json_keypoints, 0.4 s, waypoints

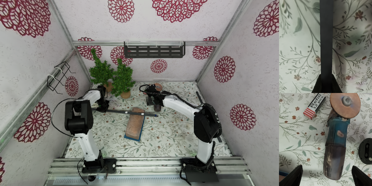R 422 -65 123, 59 -7 -81, 6 -99 13, 87. L 373 340 43, 2 4 -100, 97 -23 1, 14. Camera -56 59 795, 63 0 -77, -1 -100 0
{"right": {"points": [351.5, -56.1, 220.1, 418.5, -11.4, 116.1, 425.1, -117.7, 130.3]}, "left": {"points": [370.2, 334.8, 162.8, 389.6, 336.3, 43.2, 356.6, 344.1, 42.7]}}

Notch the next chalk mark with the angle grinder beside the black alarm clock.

{"right": {"points": [424.6, -77.1, 146.9, 493.8, -46.2, 39.2, 486.5, -152.5, 58.4]}, "left": {"points": [370.2, 334.9, 162.8, 382.8, 337.9, 43.1, 363.3, 342.5, 42.8]}}
